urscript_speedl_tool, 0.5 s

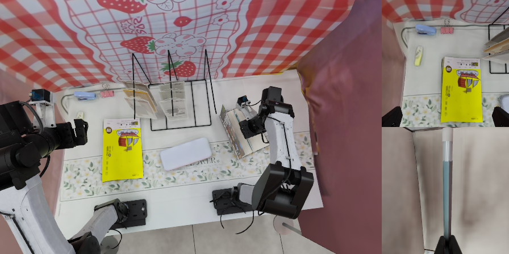R 214 838 175, -19 98 -1, 91 18 37, 6. L -343 598 134, -5 87 48, 100 0 10, 95. Camera 910, 0 98 22, 100 0 0

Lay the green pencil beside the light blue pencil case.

speedl(in_tool([-0.052, -0.053, -0.182, -0.20, 0.17, -0.36]), a=5) # right
rq_move(250) # right
speedl(in_tool([0.000, 0.000, 0.000, 0.00, 0.00, 0.00]), a=5) # left
rq_move(0) # left
